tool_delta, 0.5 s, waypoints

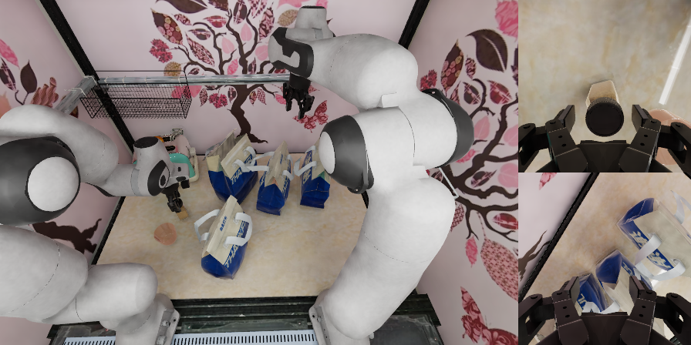R 130 511 741, -5 100 -2, 60 1 -80, 58. L -340 781 508, 0 100 0, 26 0 -96, 66. Camera 881, -1 76 65, 100 1 0

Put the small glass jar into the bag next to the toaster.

R500500500500500500499 L500500500500500500460
